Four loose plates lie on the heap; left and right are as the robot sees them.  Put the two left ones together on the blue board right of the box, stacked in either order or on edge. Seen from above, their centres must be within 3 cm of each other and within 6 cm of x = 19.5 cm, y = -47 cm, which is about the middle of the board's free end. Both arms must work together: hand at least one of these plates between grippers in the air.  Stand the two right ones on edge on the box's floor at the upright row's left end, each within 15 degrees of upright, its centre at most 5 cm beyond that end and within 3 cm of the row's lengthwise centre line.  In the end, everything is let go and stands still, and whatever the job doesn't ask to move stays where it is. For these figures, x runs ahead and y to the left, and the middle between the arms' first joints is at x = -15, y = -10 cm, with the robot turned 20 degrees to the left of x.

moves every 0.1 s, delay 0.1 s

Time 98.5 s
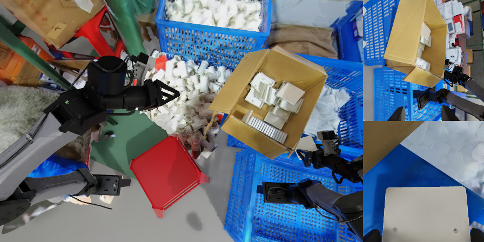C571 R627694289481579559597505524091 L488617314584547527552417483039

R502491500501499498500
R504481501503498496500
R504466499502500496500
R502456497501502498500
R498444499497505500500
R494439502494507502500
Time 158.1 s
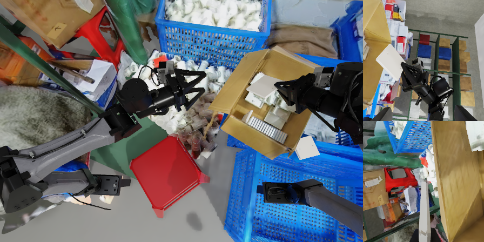C571 R569629328458566563547575453009 L506609320591502542497401511066

R491559476465478473491 L454536483497503529500
R487558480467480474491 L462531487497503526500
R484552485472483476491 L474530491496502521500
R486547489476486477491 L481524493497502517500
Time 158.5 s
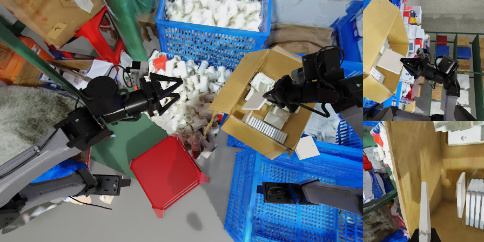C571 R566643326465587535569549446009 L492608314589516542514401508066

R490538489480489480491 L489518496497502511500
R492532490482491483491 L493515499497502508500
R497523489486494486491 L496512501498501506500
R500518488488495489491 L497509502498501505500
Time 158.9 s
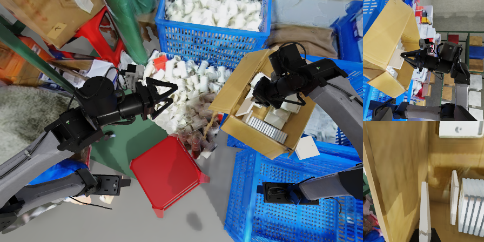C571 R559655328478596516582527449009 L488612312588526541524403509066

R503513486490496491491 L500514504498500505500
R503510486491497493491 L503520507497499505500
R503509487492497494491 L503519507497499505500
R502509487492497494491 L503519506497500505500
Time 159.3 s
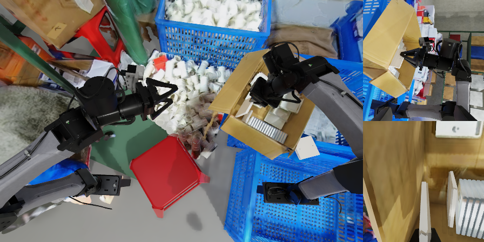C571 R559657328482597513583522449009 L488612312587527541525404509066

R500506489494498497491 L503519506497500505500
R498504492495498499491 L503519506497500504500
R498504491495498499491 L503519506497500504500
R498504491495498499491 L503519506497500505500
R498505490495498499491 L503519506497500504500
R498505490495498499491 L503519506497500504500
R498505490495498499491 L503519506497500505500
R498505490495498499491 L503519506497500505500
R498505490495498499491 L503519506497500504500
R499505490495498498491 L503519506497500504500
R499505490495498498491 L503519506497500505500
R499504492495498499491 L503519506497500505500
R499504492496498499491 L503519506497500504500
R499504492496498499491 L503519506497500504500
R499504492496499499491 L503519506497500504500
R499504492496499499491 L503519506497500505500
R499504492496499499491 L503519506497500505500
R499504492496499499491 L503518505497500504500
R499504492496499499491 L502517505497500504500
R499504492496499499491 L502516505497500504500
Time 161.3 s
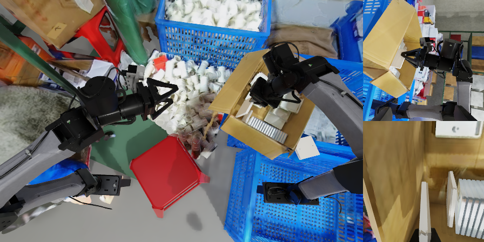C571 R559657327482597513584522450009 L488613312587527540526404510066

R499504493496499499491 L502516505497500504500
R500504495496499499491 L502516505497500504500
R500503497 L502516505497500504500
R499503499 L502516505497500504500
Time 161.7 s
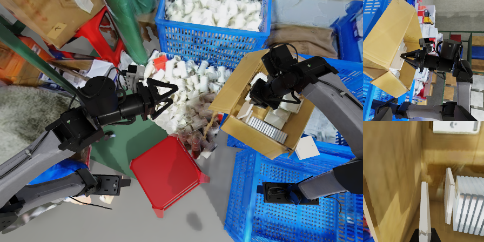C571 R559657326483598511584520450009 L488613312587528540526404510066

R499502500 L501515504498500504500
R499502501 L500510503499500503500
R498502501 L499506501
R498502501 L499506501
